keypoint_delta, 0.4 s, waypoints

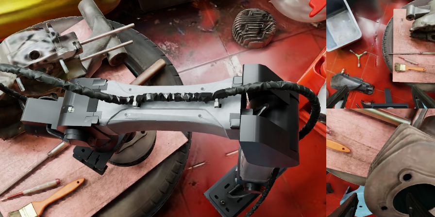R -107 687 164, 1 100 3, 53 -3 85, 70. L -394 504 -24, -31 89 34, 77 2 64, 93. Camera 1026, 0 94 34, 100 0 0

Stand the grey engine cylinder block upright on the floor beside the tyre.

R500536502503499498497502492
